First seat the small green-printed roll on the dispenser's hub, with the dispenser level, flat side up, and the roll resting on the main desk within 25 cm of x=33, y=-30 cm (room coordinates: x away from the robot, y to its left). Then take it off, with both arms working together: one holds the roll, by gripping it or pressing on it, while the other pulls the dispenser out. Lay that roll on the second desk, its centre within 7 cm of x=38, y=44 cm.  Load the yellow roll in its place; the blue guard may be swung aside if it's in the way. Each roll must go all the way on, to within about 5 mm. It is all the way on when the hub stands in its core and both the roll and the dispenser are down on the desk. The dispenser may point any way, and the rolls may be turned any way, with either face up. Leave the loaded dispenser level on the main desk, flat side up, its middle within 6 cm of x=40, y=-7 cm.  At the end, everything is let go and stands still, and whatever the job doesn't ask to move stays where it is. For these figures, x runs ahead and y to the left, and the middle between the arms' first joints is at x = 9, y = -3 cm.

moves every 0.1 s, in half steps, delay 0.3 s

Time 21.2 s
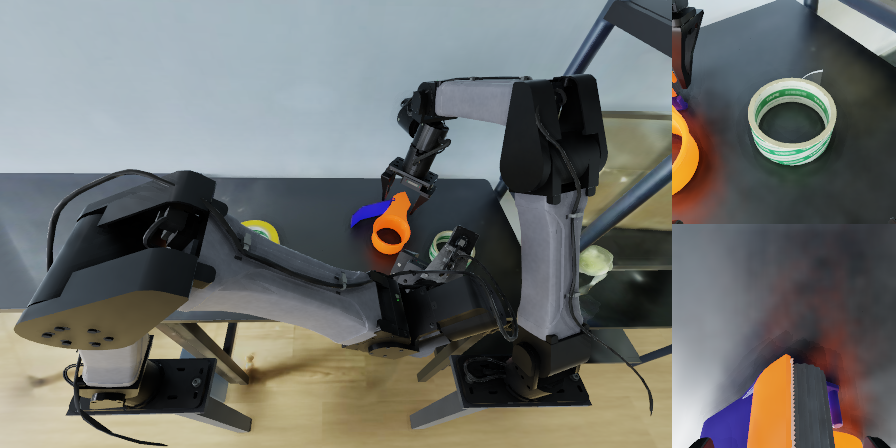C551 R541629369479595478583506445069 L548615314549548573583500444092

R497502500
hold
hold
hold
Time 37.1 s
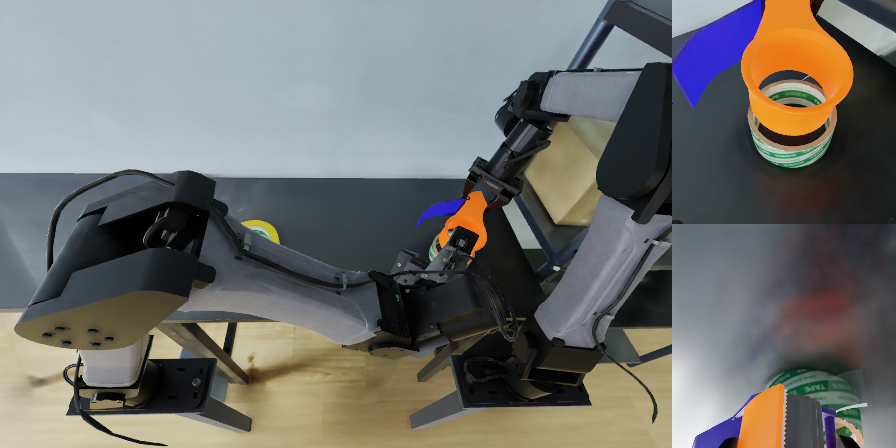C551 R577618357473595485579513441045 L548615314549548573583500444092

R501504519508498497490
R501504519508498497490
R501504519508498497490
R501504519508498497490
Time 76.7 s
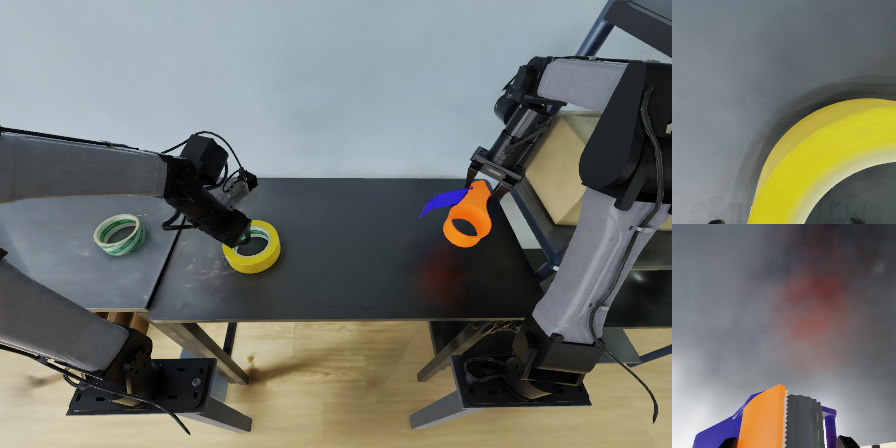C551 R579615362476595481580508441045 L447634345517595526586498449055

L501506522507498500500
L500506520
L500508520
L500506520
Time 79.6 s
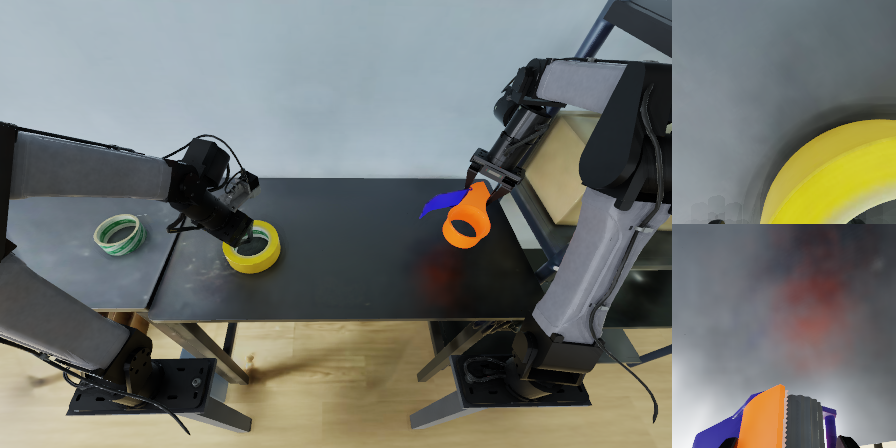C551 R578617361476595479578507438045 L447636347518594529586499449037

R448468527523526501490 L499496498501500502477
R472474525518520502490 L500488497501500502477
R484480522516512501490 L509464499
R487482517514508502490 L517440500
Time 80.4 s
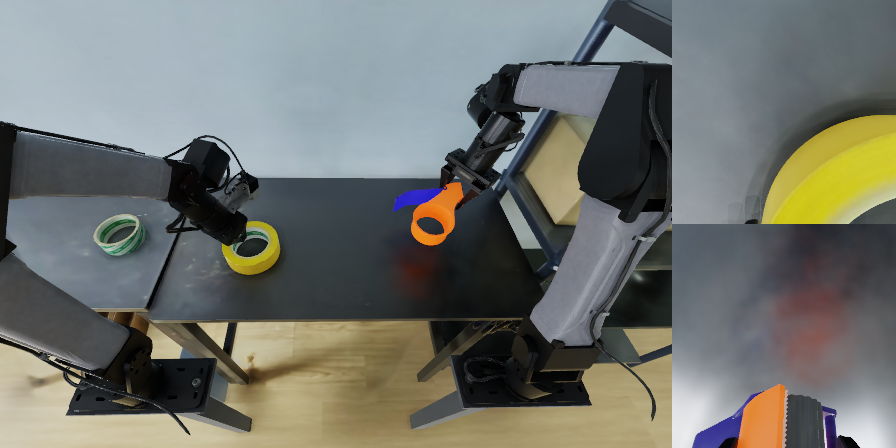C551 R566617362475596488567508427045 L447634346516595525586499449025

R488478511514500502490 L571454516503494498490
R487478512514500502490 L582464515503494498490
R488476514514500502490 L591472520503494498490
R488478511511500502490 L591478523503494498490
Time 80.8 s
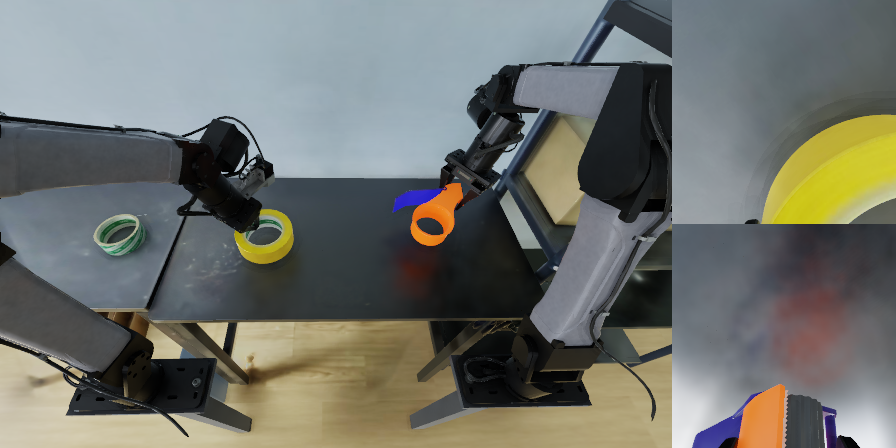C551 R566617362475596488567508427045 L457626348517595527585500447025

R490484510510500503490 L593478529503492498490
R490486510508500501490 L568474525505492496490
R490486510508500501490 L568478525505492496490
R490486510508500501490 L574482523506494498490
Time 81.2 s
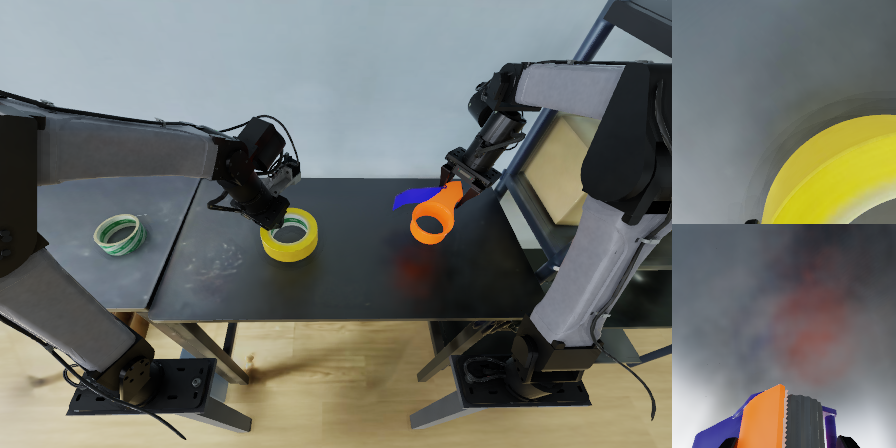C551 R566616362475596490567510427045 L472627350517595525583500445025

R490486510508500501490 L592486528506496498490
R491486509508500501490 L595500525505496496490
R491486509507500503490 L588512526506494495490
R493488507507500503490 L562508522506494495490
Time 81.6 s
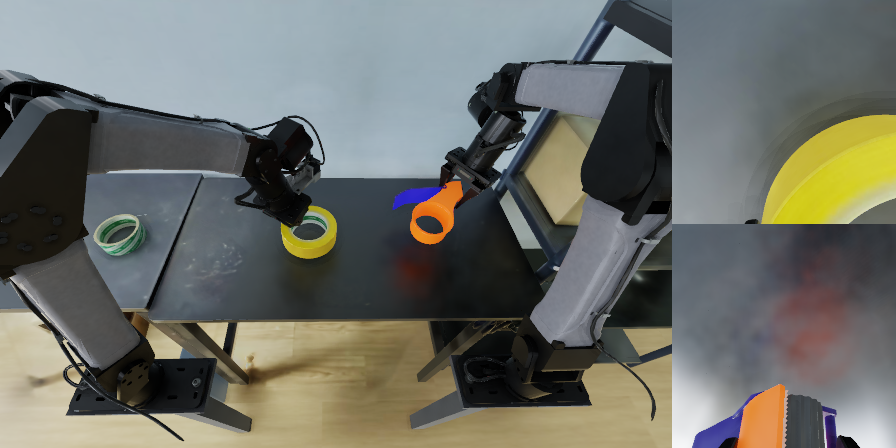C551 R566616362475596490567510427045 L482629352517595525583500445025

R493488507507500503490 L549510524508494494490
R495488506507500503490 L543508528511494492490
R495488506507500503490 L538506529511494492490
R496488508507500503490 L531506522509496496490
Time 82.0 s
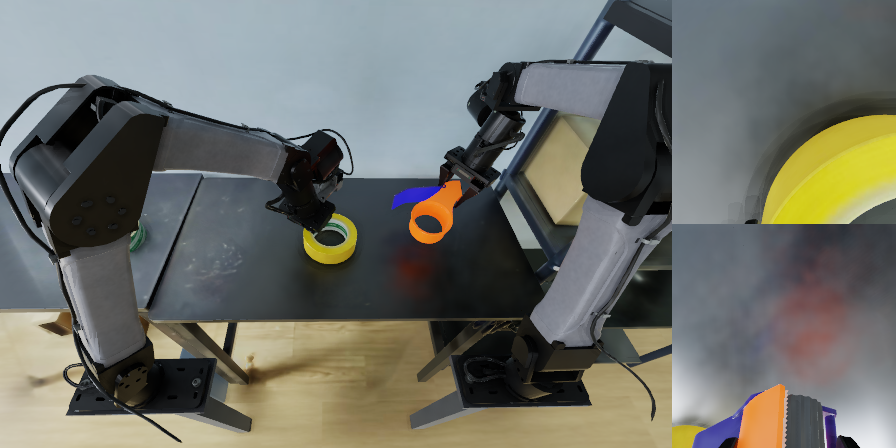C551 R566615362475596491567510427045 L490635352515596523583500445025

R496488508507500503490 L523506515508496497490
R496488508506500501490 L522504514506498495490
R496488508506500501490 L522500514505498496525
R496490508506500501490 L522496514505498496525
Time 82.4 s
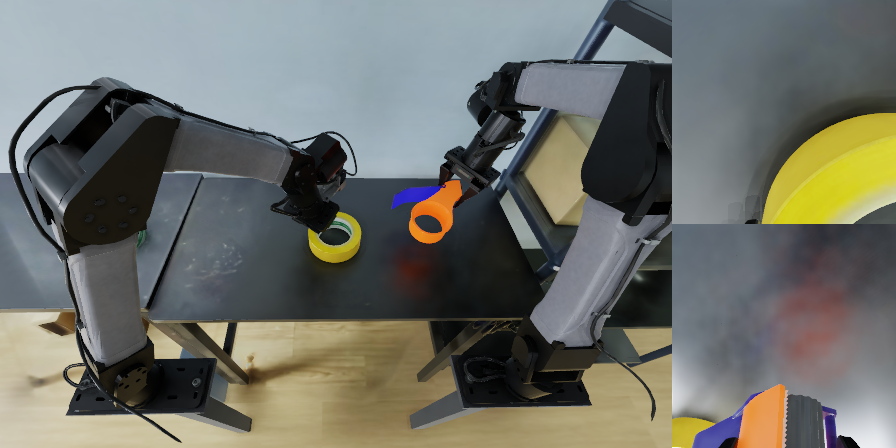C551 R565615362475596491567511427045 L492636354516595526584500446024

R496490508506500501490 L521470512505498496521
R496488508506500501490 L519438509505498496500
R496488508506500501490 L514408499510500493540
R496488508506500501490 L508388487515500489540
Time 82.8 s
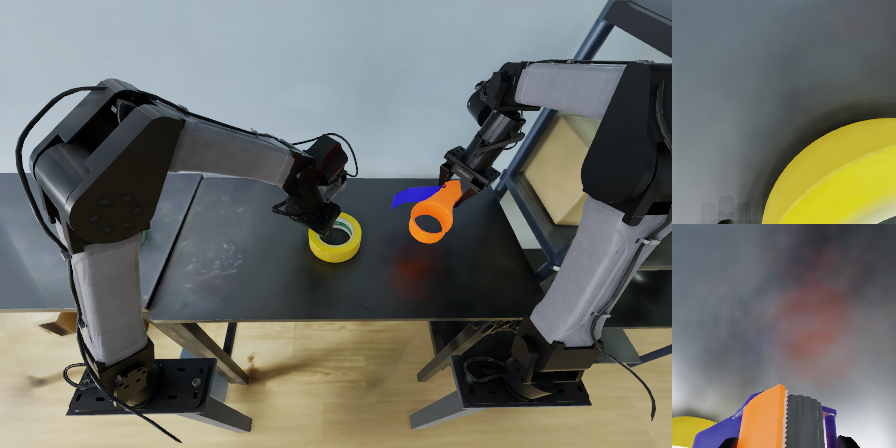C551 R565615362475596491567511427045 L492637354516595526584500446048

R496488508506500501490 L502402482513500491526
R493488507506500501490 L495414466522504486506
R490490507506500501490 L481442447525506484500
R468490511506500501490 L472456434532510479500
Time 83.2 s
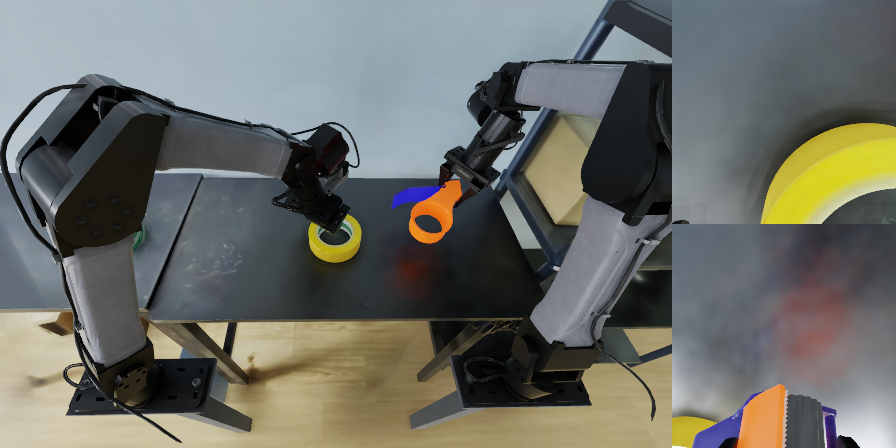C551 R565615362475596491567511427045 L494627355521593531584499445089

R446490514506500501490 L483444446545512470500
R424490518506500501490 L498432467550512464500
R413490523507502503490 L509430479550512464500
R414492528507504503490 L513432488547512466500
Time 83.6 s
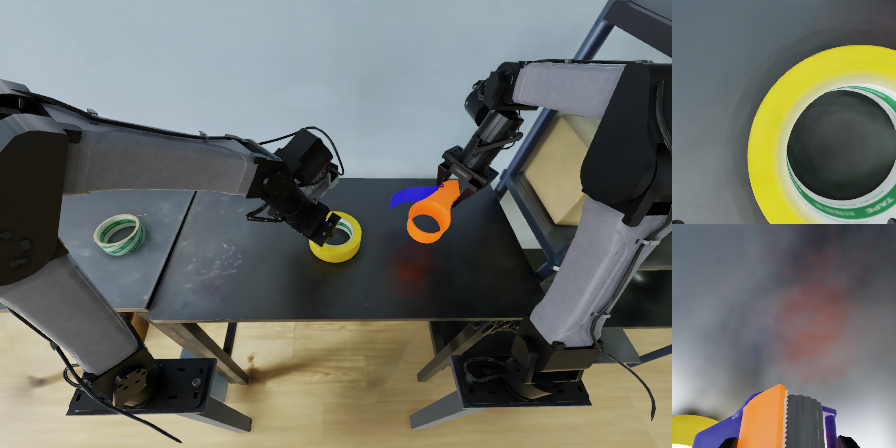C551 R562615362475596490568510427045 L487625343527589536581498442091

R412500529504506502490 L511434485544510468500
R412508529500506500490 L506436481542510470500
R411516530497506500490 L506436478542510470500
R438520523496508501490 L510440490536508474500
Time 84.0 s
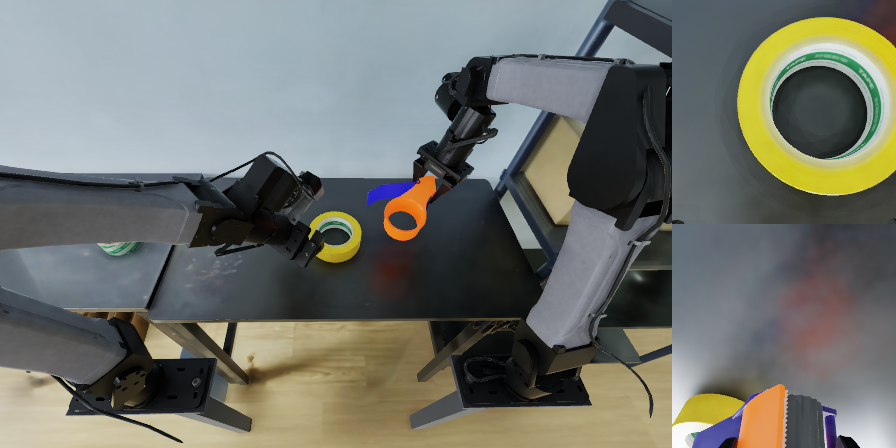C551 R548611363475596494569514429045 L484623336541578548578498437091

R441520521497508500490 L509442491534506475500
R442520519497508500490 L509442491533506474500
R434520525 L504446485531506475500
R438522520 L506446488530506476500
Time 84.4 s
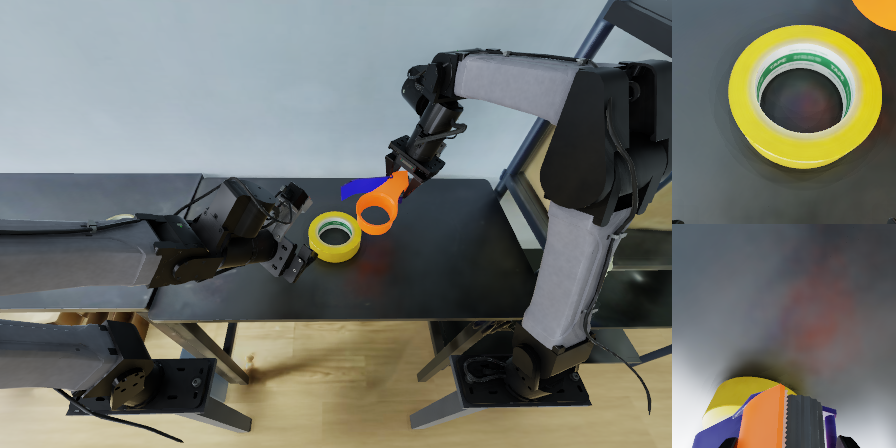C551 R536611365474596494568514428045 L483620332550567555575498434091

R452526520 L508446494526504478500
R466528517 L509450496523504481500
R472530516 L509452499523502484500
R476530515 L510456500521502485500
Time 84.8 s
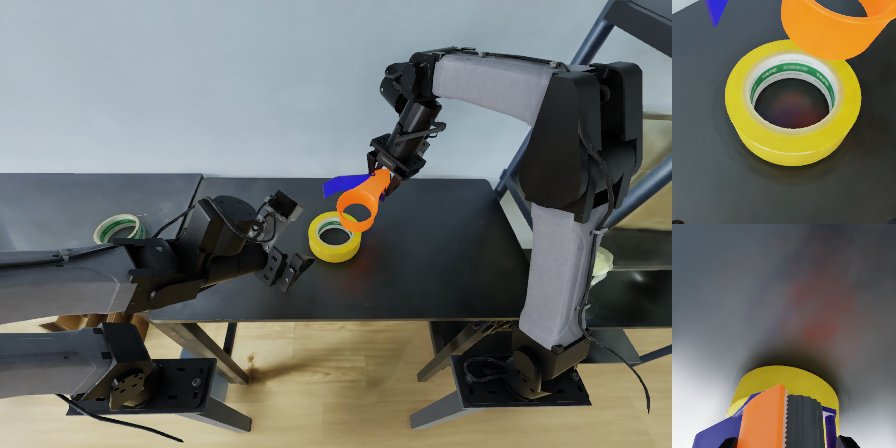C551 R526611367473596494568515428045 L481619328557558558572498431091

R476528515 L508458501519502486500
R480526517 L507458503518500487500
R486530518 L508458504516500488500
R490534517 L511460505515500489500
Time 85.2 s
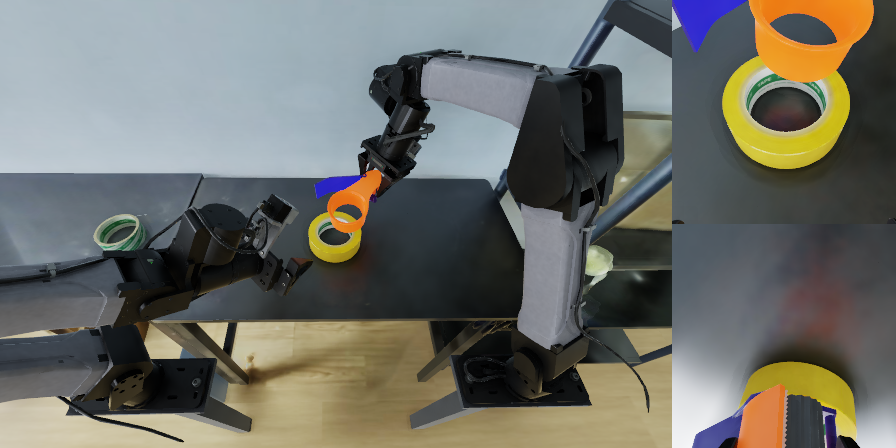C551 R523613367474596493567513427045 L481618327560554559571498430091

R490536517 L509464506513500491500
R492536516 L509464506513500491500
R494536512 L509464506513500491500
R495536511 L509464506513500491500
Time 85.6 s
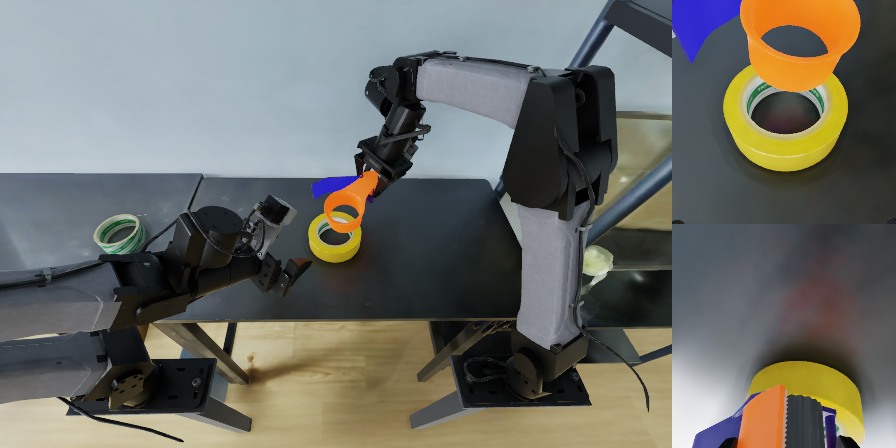C551 R521613367473596494567514427045 L481617327560552560571498430091

R497534510 L508466504513500491500
R496536508 L508466504513500491500
R496536508 L508470504510500493500
R496536508 L506476505508500494500
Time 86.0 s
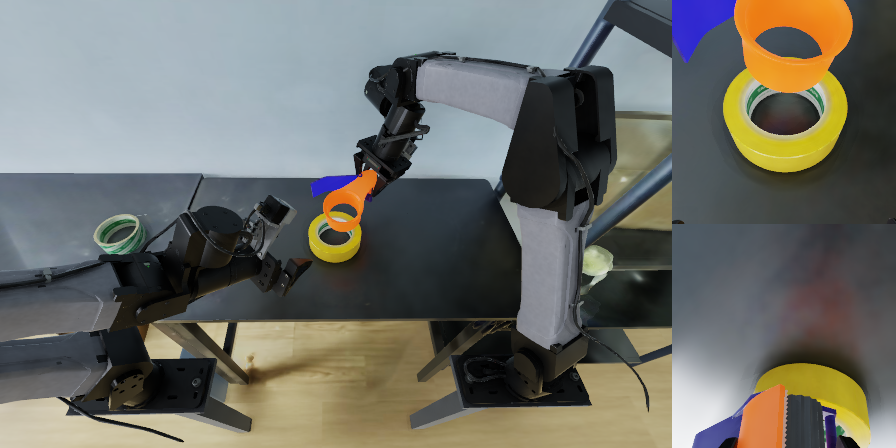C551 R521613368473596495567515427045 L481617327561551561571499430091

R496536508 L505476504508500494500
R497536507 L505478504508500494500
R497530507 L505478504508500494500
R499520506 L505478504508500494500
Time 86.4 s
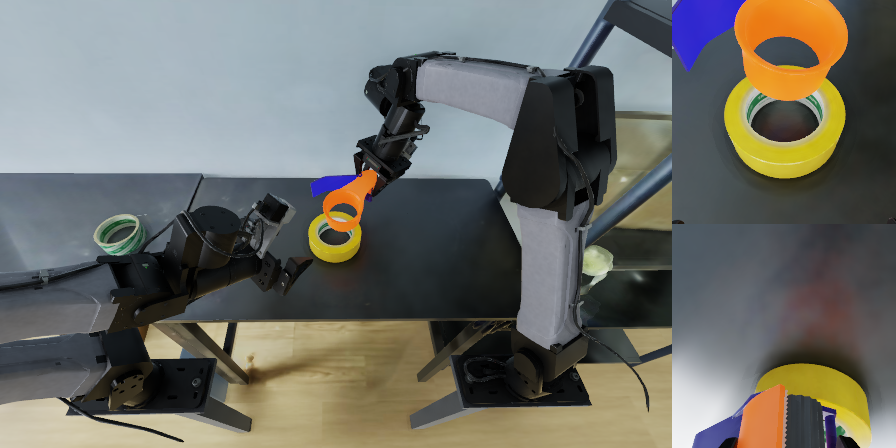C551 R521614368473596495567515427045 L481616327561550561571499430091

R499520506 L505478504506500495500
R499520506 L505478504506500495500
R499520506 L505480504506500495500
R499520506 L505482504506500495500
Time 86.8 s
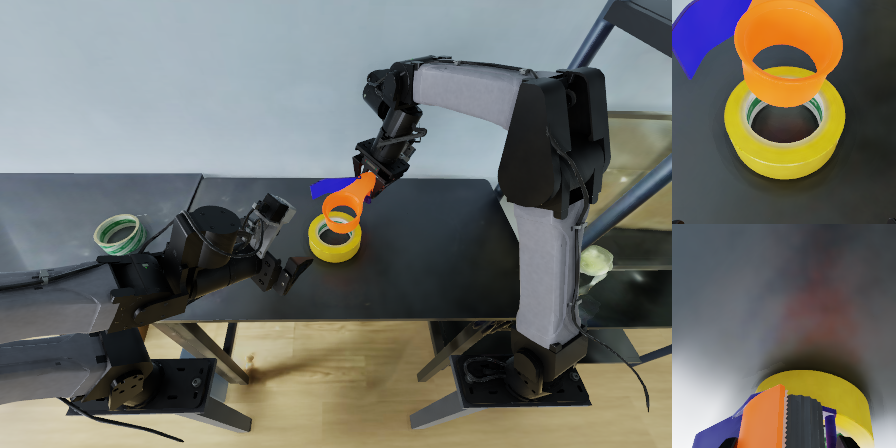C551 R521615368473596494567514427045 L482615327562549561571499430091

R500520503 L505482504506500495500
R500516503 L504484502505500496500
R500510503 L504484502
R501508502 L504484502
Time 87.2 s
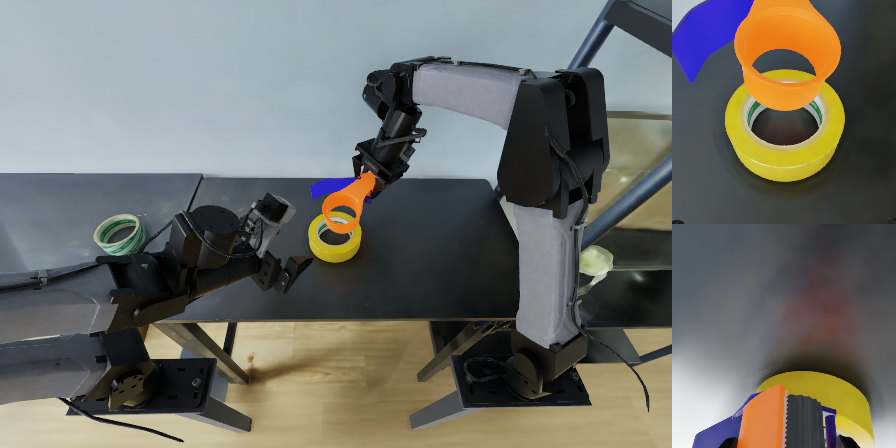C551 R521616369473596494567514427045 L482615327562549562571499430091

R501508502 L504486502
R501508502 L504486502
R503508500 L504484502
R503508500 L504486502
R503506500 L504486502
R503506500 L504486502
R503506500 L504484502
R503506500 L504486502
R503506500 L504486502
R503506500 L504486502
R503504500 L504486502
R503504500 L504486502
L504486502
L504486502
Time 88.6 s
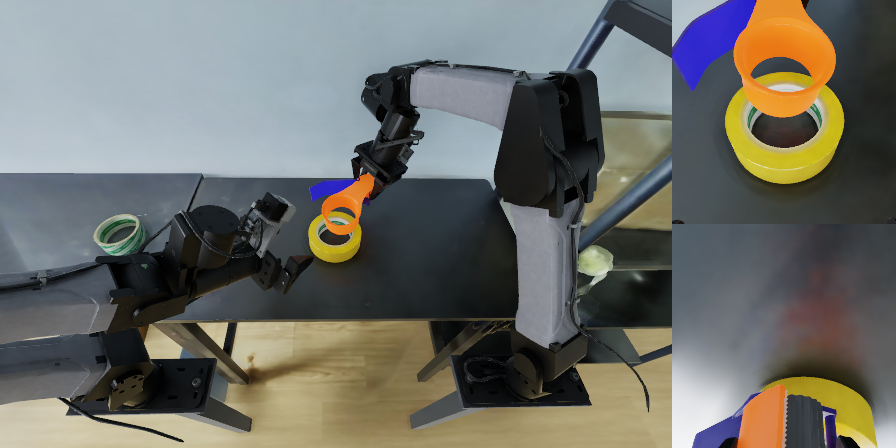C551 R520617369473596494567514427045 L482615327562548562571499430091

L502488503
L502490503
L502492503
L502492503
R498502497 L502492503
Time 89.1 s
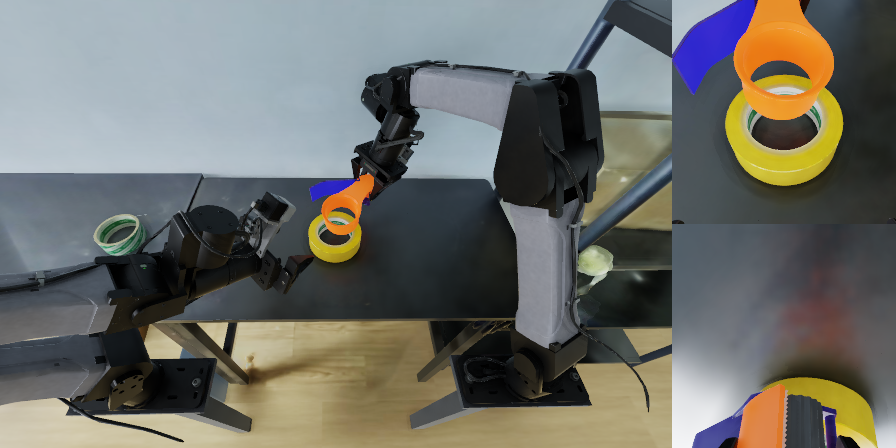C551 R520617369473596494567514427045 L482614327562548562571499429091

R491504494498500501490 L502492503
R487506492497500502490 L502492503
R484508492496500505490 L502492503
R487508492 L502492503
R490504493 L502492503
R488500494 L502492503
R489498495 L502492503
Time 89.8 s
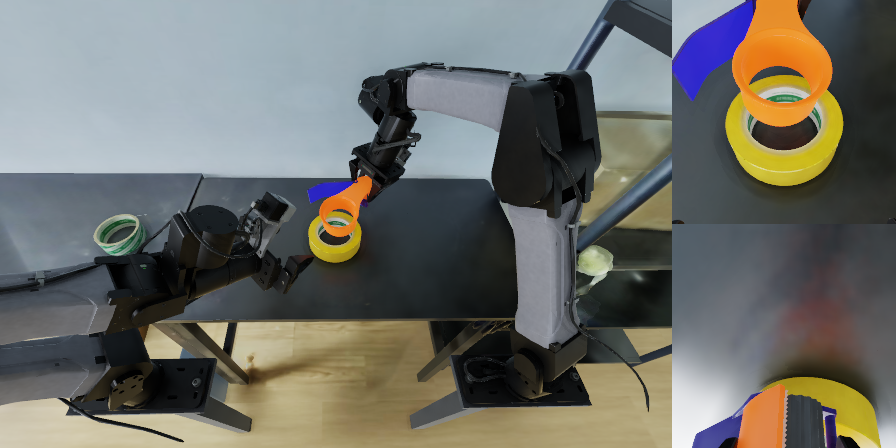C551 R519619368474596493567513427045 L482614327562548562571500429091

R491498494 L502492503
R494498495 L502492503
R494498495 L502492503
R494496495 L501494502
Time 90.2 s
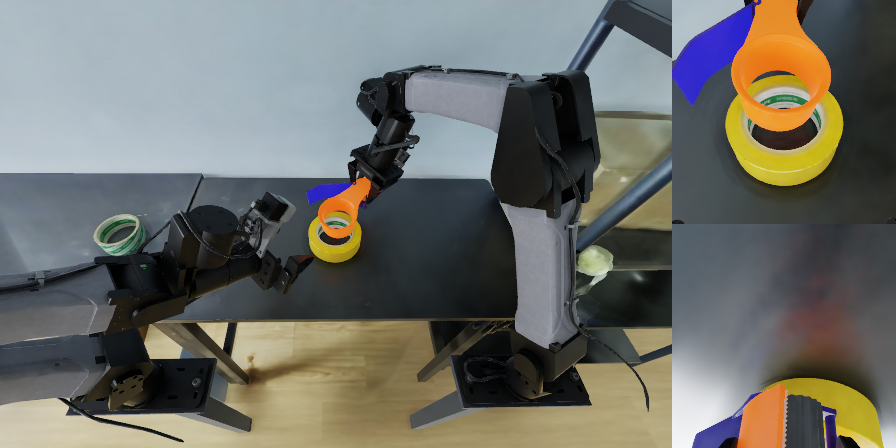C551 R518619368474596493567513427045 L482614327562548562571500429091

R495496496 L501496502
R494496495
R494496495
R494496495
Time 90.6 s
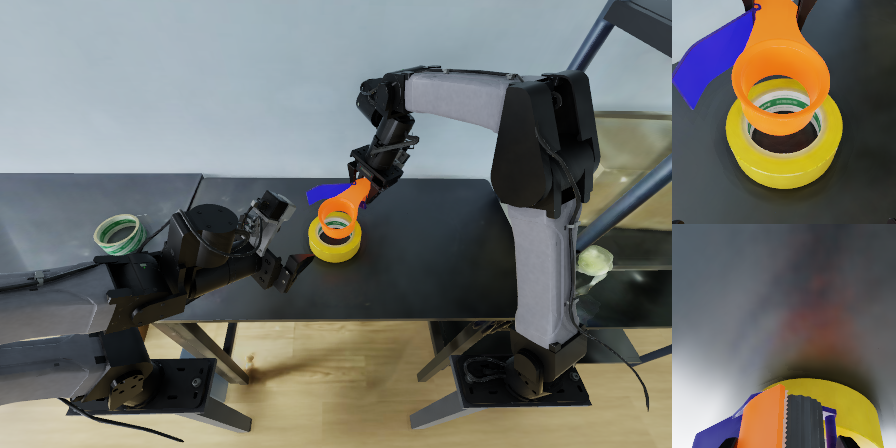C551 R518619368474596493567513427045 L482613327562547562571500429091

R495496496
R495496496
R492496496
R494496495
R495496496
R495496496
R492496496
R492496496
R491496494
R490496493
R491496494
R491496494
R492496496
R495496496
R495500496
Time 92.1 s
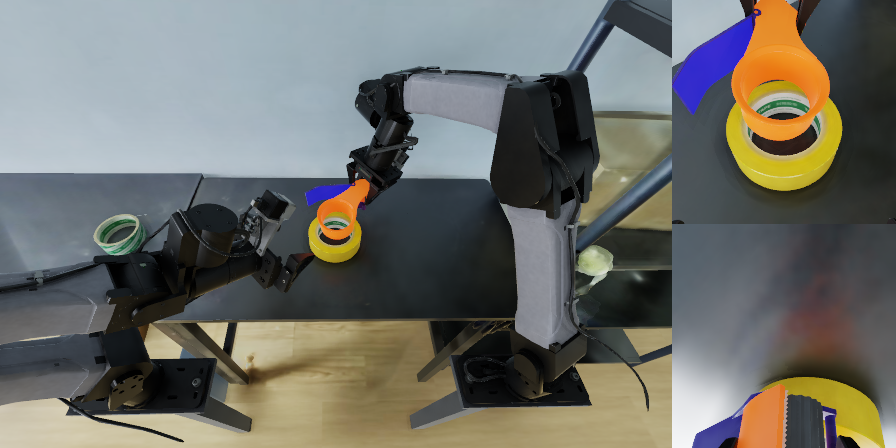C551 R518620368474596493567513427045 L482613327563547563571500429091

R495502494
R496506491
R495508489
R492506486499500506490
R492502486
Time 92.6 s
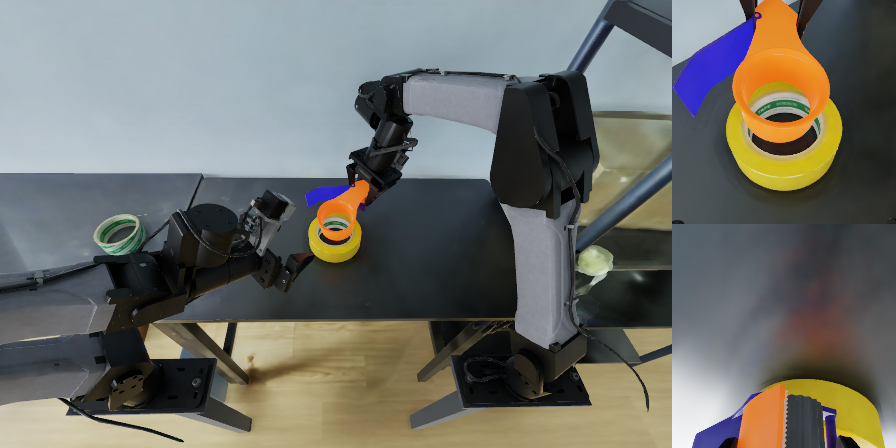C551 R518621367474596492567512427045 L482613327563547563571500429091

R495502486
R497498492502500503490
R496494495501500504490
R496492495499500506490
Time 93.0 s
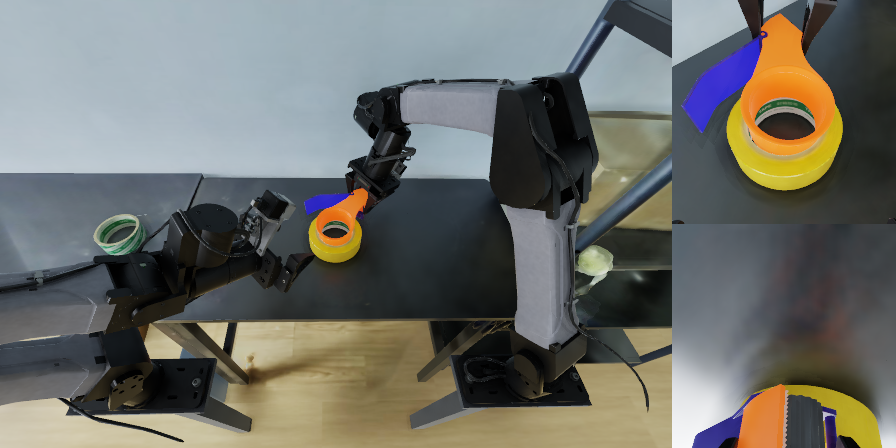C551 R517626364473596489566511426045 L482613327563547563571500429091

R494492495497500507490
R495496494495500506490
R494500492493500507490
R494500492493498507490
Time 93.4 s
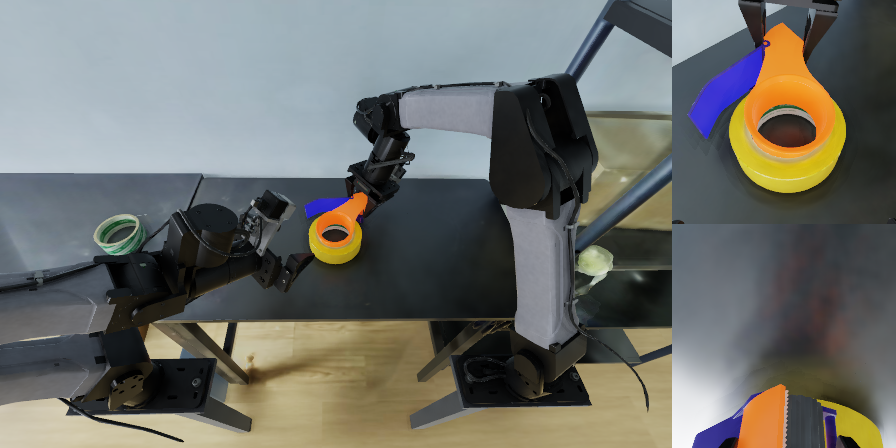C551 R517627364473596490566511426045 L482613327563547563571500429091

R494504492492500506490
R495504494492500506490
R495502494492500506490
R495498494493500507490
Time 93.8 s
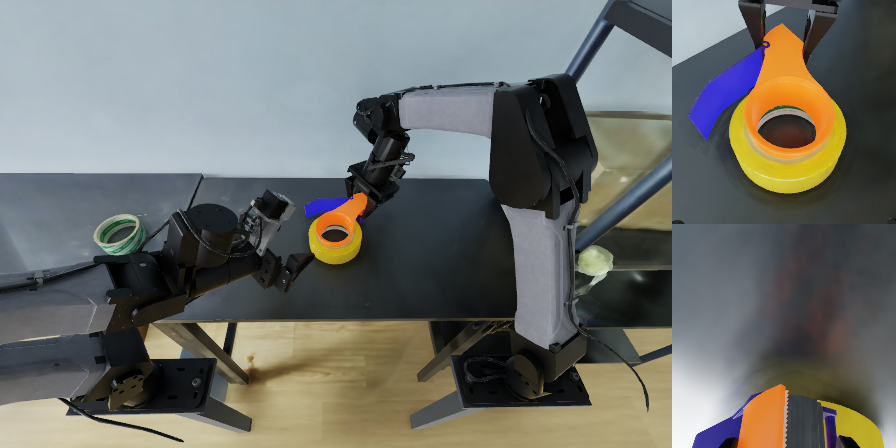C551 R517627364472596489566511426045 L482613327563547563571500429091

R496494495495500506490
R496494495495500506490
R496494495495500506490
R496494495495500506490
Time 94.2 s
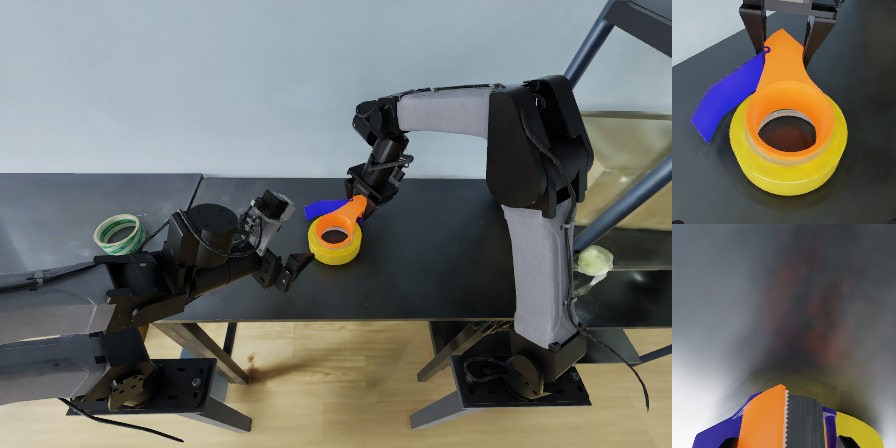C551 R517629364473595488566510426045 L482613327563547563571500429091

R496494495495500506490
R496494495495500506490
R496494495495500506490
R499494496
R499494496
R500496497
R502496499
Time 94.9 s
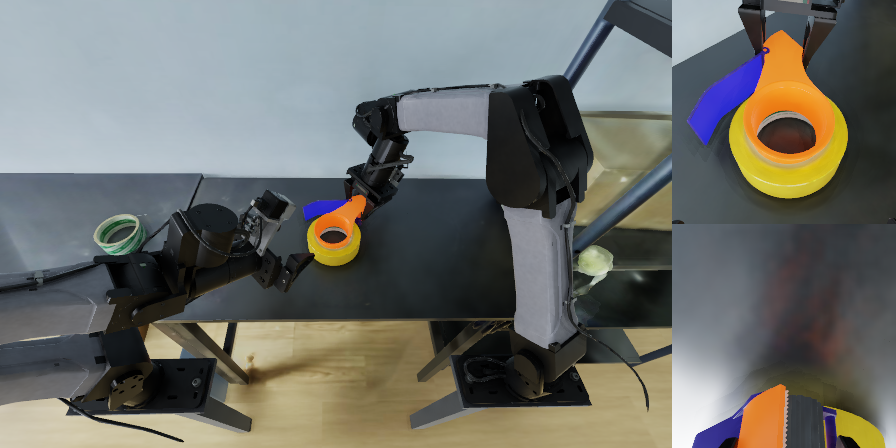C551 R516628363471595487566510426045 L482613327563547563571500429091

R502496499
R502496499
R503496498
R503496498
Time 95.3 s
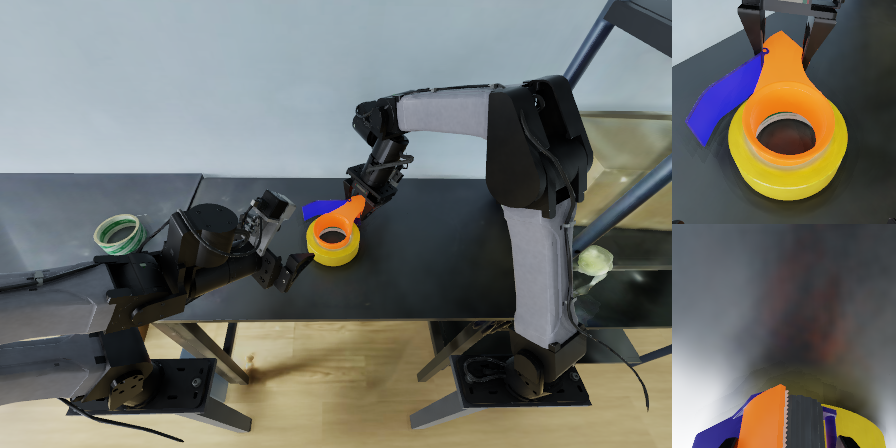C551 R516628363470594486566510426045 L482613327563547563571500429091

R503496498
R504500499
R504502499
R504512499
R504522499496500501490
R504528499
R504532499
R504524499502500499490
R504516502
R504510502503498498526
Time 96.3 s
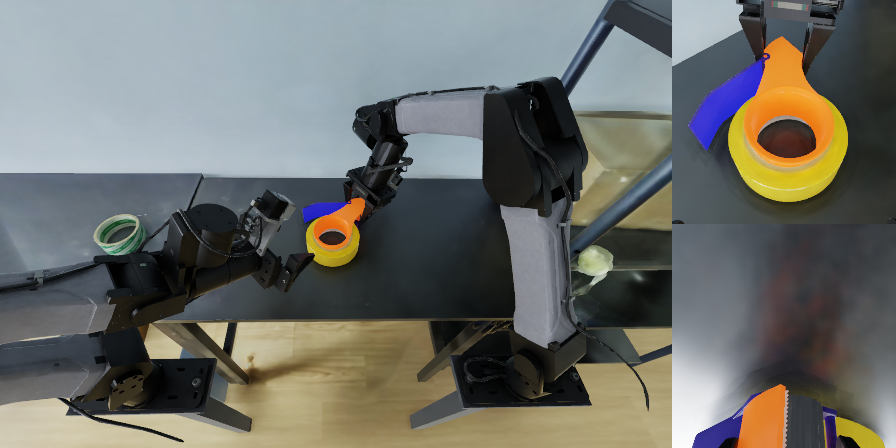C551 R516631363470594484566508425045 L482613327563547562571500429091

R505510504503500498526
R507510503503500498524
R508510504
R507510503
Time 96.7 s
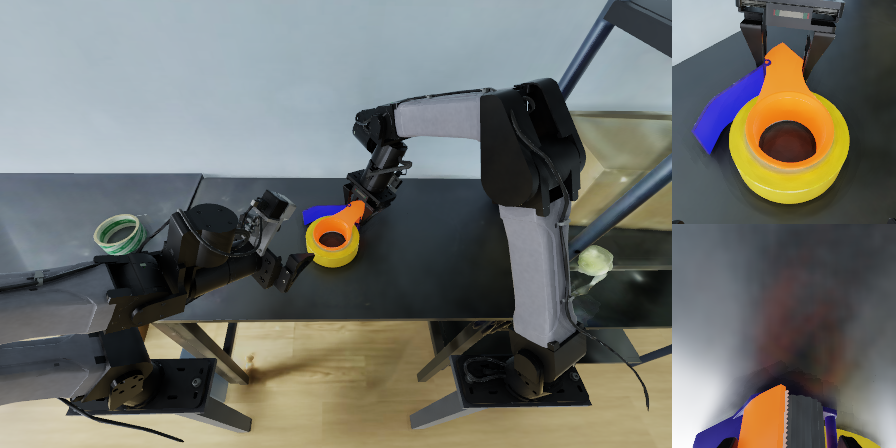C551 R516632362469594484566509425069 L482613327563547563571500429091

R507508503
R507506503
R508504504
R508486504
R511468505
R515436507
R517404510
R537382513
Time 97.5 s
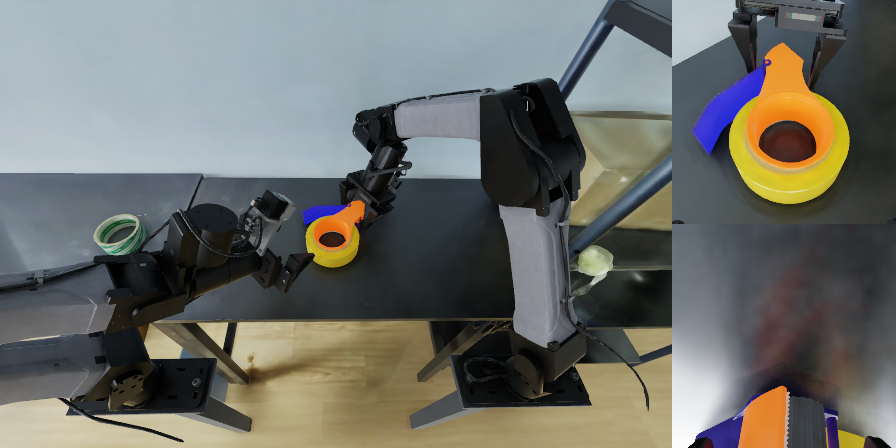C551 R516632362469594483566509425070 L482613327563547563571500429091

R557372508
R578378503
R588384498
R570406491502496496500
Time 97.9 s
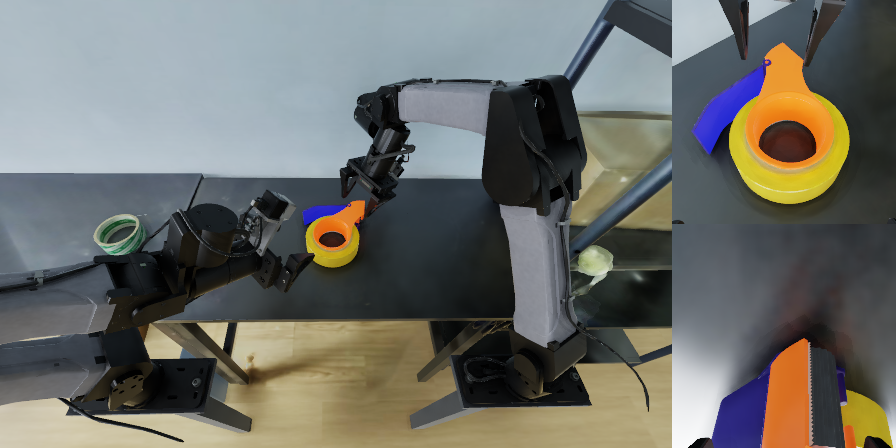C551 R517621366468593484565509425070 L482613327563547563571500429091

R554428486502494496500
R532450482504494495500
R519460486505494496500
R513460491508496497500
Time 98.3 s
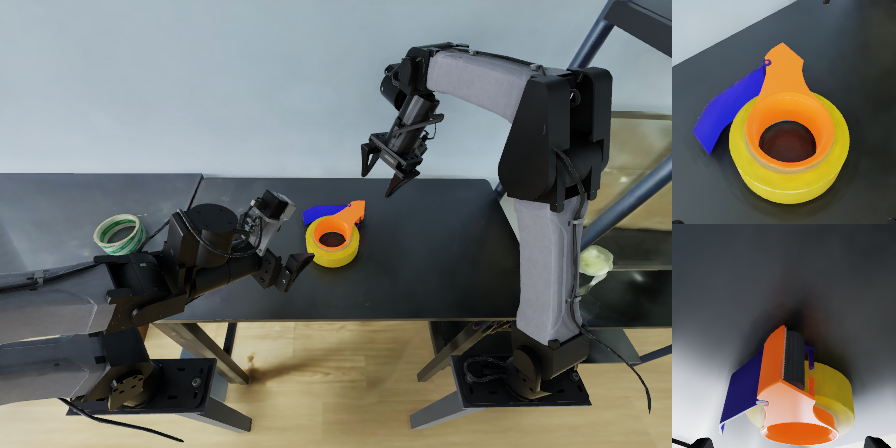C551 R528610368468593484563508423070 L482613327563547563571500429091

R513462493509496499500
R512462496509496499500
R512462496509496499500
R511462495509498499500
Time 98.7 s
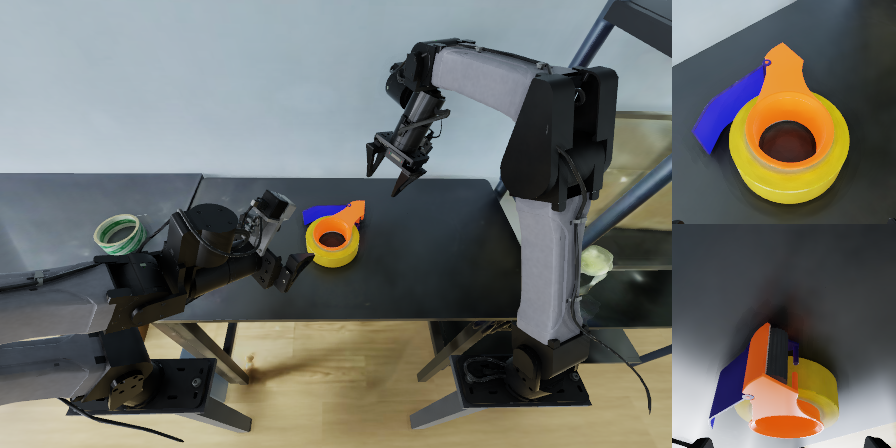C551 R529610367469593482565506424070 L482613327563547563571500429091

R510462497509498499500
R510462497509498499500
R510462497509498499500
R509462496509498499500
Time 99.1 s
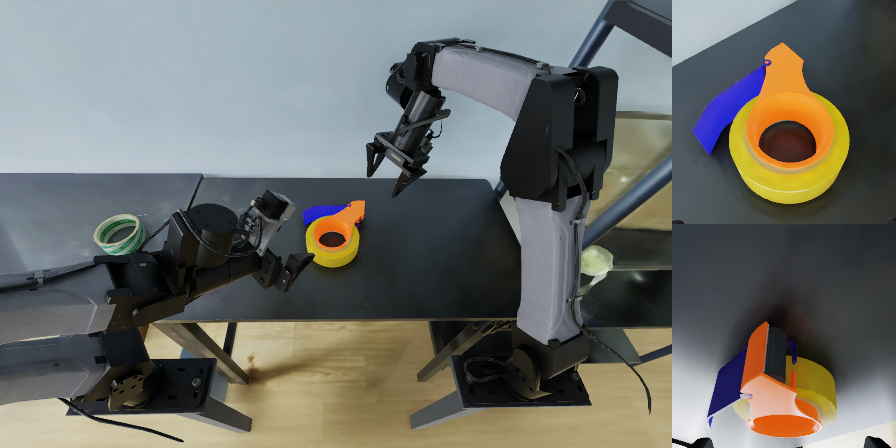C551 R529610366469593481565506424070 L482613327563547563571500429091

R509462496509498499500
R509466499509498499500
R509472499509498499500
R509476499508498497500
R509476499508498497500
R509476499508498497500
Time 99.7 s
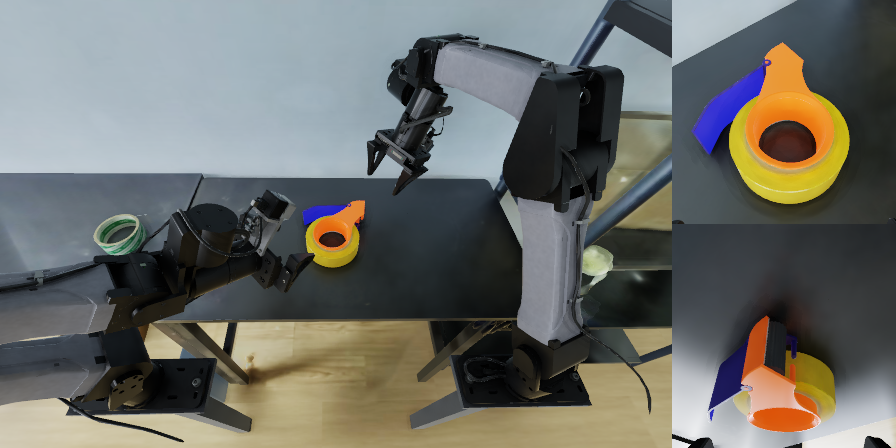C551 R529608366469593482565507425070 L482613327563547563571500429091

R510476500508498497500
R510476500508498497500
R510478500508500497500
R508484501505500496500
R508486501505500496500
R508488501
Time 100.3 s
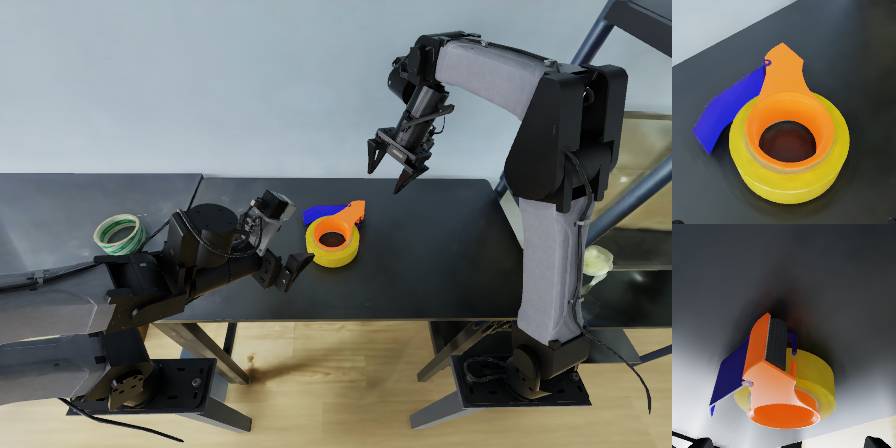C551 R529606366469593483566508425070 L482613327563547563571500429091

R508490501
R508490501
R507490500
R507490500
R508490501
R508490501
R508490501
R508490501
R508490501
R508490501
R507490500
R507490500
R507492500
R507496500
R506498501
